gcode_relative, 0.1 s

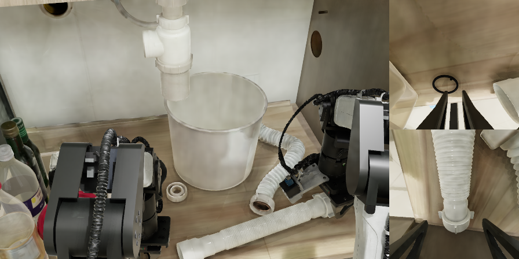R 379 -300 54, -4 -5 -100, 98 18 -5, 94. L 321 102 22, -5 1 -100, -20 -98 0, 25. Camera -162 88 772, 74 -13 -65, -17 -98 0

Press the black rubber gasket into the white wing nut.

T1 G91 G1 X0.3 Y0.0 Z-2.6
T2 G91 G1 X0.3 Y-0.2 Z-1.9 A0.0 B0.0 C0.0 S25.2
